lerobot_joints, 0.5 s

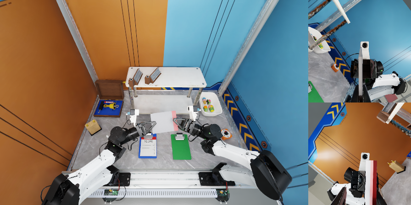R joints 33 67 23 68 -38 73, 216 -40 307, 27 91 31, 59 9 -80, 37. L joints -30 50 19 44 35 -64, 207 68 289, 39 -90 19, -58 -8 81, 5. Camera -143 75 863, 65 -1 -76, -1 -100 1
{"right_j1.pos": 32.5, "right_j2.pos": 67.0, "right_j3.pos": 22.7, "right_j4.pos": 68.1, "right_j5.pos": -38.4, "right_j6.pos": 72.5, "right_grip.pos": 39, "left_j1.pos": -30.0, "left_j2.pos": 50.4, "left_j3.pos": 19.1, "left_j4.pos": 44.4, "left_j5.pos": 35.3, "left_j6.pos": -63.7, "left_grip.pos": 5}

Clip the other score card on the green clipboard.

{"right_j1.pos": 20.2, "right_j2.pos": 56.3, "right_j3.pos": 16.2, "right_j4.pos": 58.2, "right_j5.pos": -51.3, "right_j6.pos": 72.6, "right_grip.pos": 40, "left_j1.pos": -30.1, "left_j2.pos": 49.6, "left_j3.pos": 19.4, "left_j4.pos": 44.3, "left_j5.pos": 35.2, "left_j6.pos": -64.0, "left_grip.pos": 0}
